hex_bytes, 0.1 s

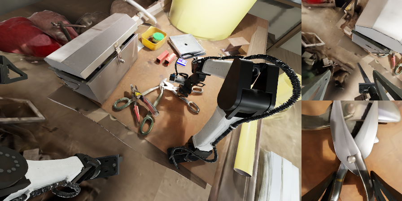R 240 547 359, -24 97 7, 35 2 93, 78. L -402 270 195, -4 89 46, 99 -1 11, 94. Camera 574, 9 89 46, 100 -10 0

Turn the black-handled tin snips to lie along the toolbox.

7FB7F780C80A7F8800A1B800800800800800800000
